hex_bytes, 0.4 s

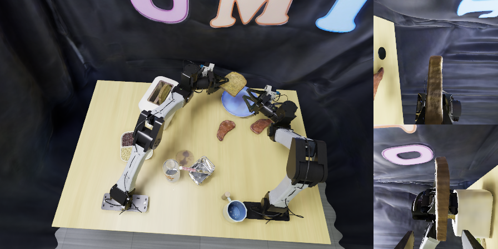R 279 760 546, -74 -5 67, -3 100 4, 53. L 192 761 618, 99 2 13, 2 -100 2, 14. Camera 1002, 1 89 46, 100 -1 0

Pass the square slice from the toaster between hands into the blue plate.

81182295B83D7F7822A79800800800800800800DCF
